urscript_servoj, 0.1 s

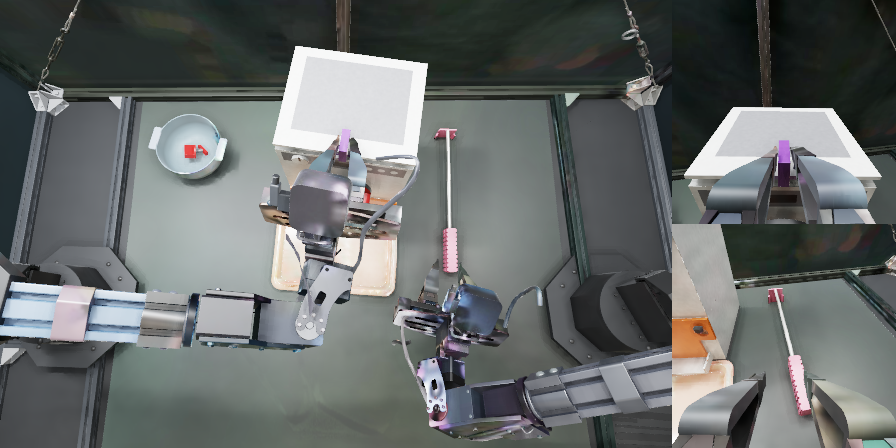R joints 22 17 27 -51 95 145, 60 -164 108, 87 -17 -47, -19 -98 0, 31. L joints -4 17 2 82 82 -108, 184 -1 278, 96 -16 -21, -16 -99 2, 10. Camera -5 0 703, 22 2 -98, 1 -100 -1
servoj([0.3766, 0.2981, 0.4763, -0.8889, 1.6569, 2.5233]) # right
rq_move(113) # right
servoj([-0.0658, 0.2908, 0.0389, 1.4391, 1.4263, -1.8831]) # left
rq_move(209) # left

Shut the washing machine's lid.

rq_move(107) # right
servoj([-0.0549, 0.3220, 0.0600, 1.4459, 1.4313, -1.9109]) # left
rq_move(234) # left
